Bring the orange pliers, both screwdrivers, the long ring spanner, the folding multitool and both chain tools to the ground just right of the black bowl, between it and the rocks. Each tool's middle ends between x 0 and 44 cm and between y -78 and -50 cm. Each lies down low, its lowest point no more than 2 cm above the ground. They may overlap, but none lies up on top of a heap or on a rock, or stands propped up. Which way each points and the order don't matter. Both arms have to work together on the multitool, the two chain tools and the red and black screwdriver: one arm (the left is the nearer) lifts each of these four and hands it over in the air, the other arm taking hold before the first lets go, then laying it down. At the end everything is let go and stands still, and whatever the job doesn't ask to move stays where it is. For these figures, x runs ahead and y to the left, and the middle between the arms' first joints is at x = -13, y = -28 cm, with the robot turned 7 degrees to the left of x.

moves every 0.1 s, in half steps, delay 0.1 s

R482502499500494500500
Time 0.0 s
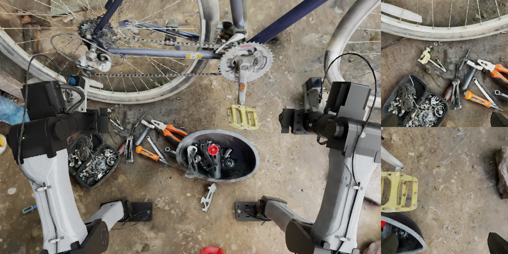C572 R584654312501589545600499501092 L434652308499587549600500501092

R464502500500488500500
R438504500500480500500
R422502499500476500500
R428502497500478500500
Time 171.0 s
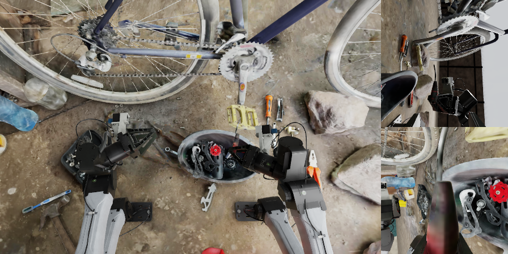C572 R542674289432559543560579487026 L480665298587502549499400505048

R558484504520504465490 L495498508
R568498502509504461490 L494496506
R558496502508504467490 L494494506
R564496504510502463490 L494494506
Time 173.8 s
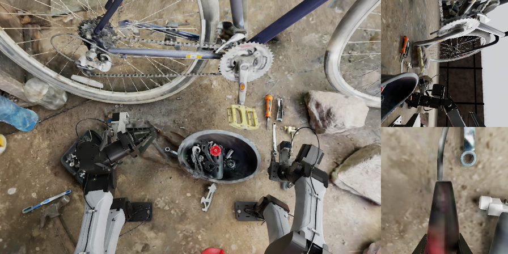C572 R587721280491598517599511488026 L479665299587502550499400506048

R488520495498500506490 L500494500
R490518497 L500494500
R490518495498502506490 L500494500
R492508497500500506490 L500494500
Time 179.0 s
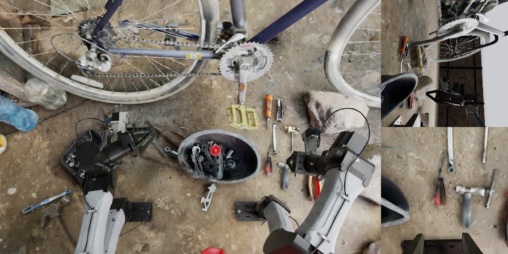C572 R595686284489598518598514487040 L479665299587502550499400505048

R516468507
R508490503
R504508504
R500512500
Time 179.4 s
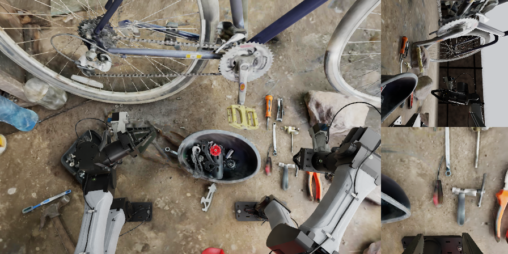C572 R597682285490598519598513488040 L479665299587502550499400505048

R500512498
R500512498
R500512498
R500512498
R500512498
R498512498
R498512498
R498510498
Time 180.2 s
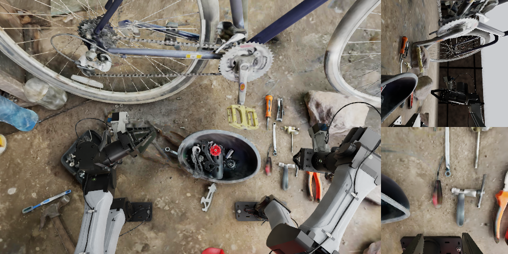C572 R597682285490598519598513488040 L479665299587502550499400505048

R498508498
R498506496
R498506498
R498506498
R498506498
R498506498
R498506498
R498506498
R498504498
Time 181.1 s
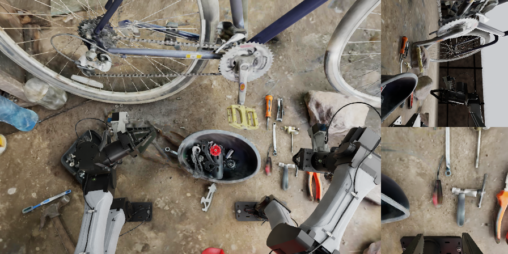C572 R597683285489598519598513488040 L479665299587502550499400505048

hold
hold
hold
hold
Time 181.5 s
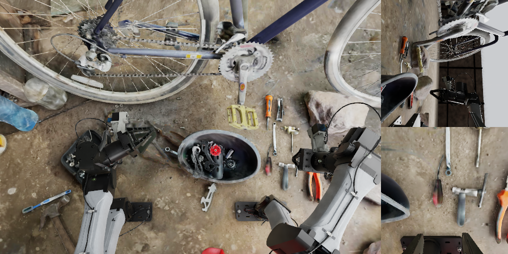C572 R597683284489598518598513488040 L479665299587502550499400505048

hold
hold
hold
hold
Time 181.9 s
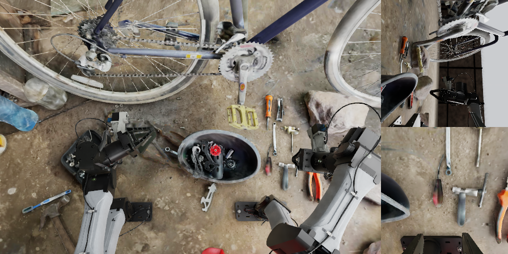C572 R597683284489598518598513488040 L479665299587502550499400505048

hold
hold
hold
hold
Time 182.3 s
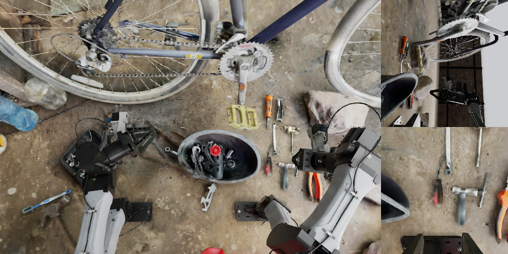C572 R597683284489598518598513488040 L479665299587502550499400505048

done
